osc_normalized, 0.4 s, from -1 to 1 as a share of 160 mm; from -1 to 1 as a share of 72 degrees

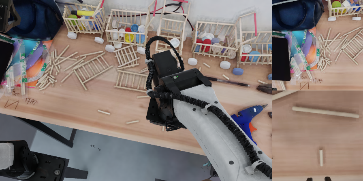R 194 -120 61, 3 1 -100, -3 -100 -1, 13. L 274 279 293, 44 1 -90, 0 -100 -1, 94. Camera 20 -75 683, 36 7 -93, 20 -98 0

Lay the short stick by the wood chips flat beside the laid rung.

[0.126, -0.256, 0.059, -0.001, 0.002, -0.465, 0.23, 0.000, 0.000, 0.000, 0.000, 0.000, 0.000, -1.00]
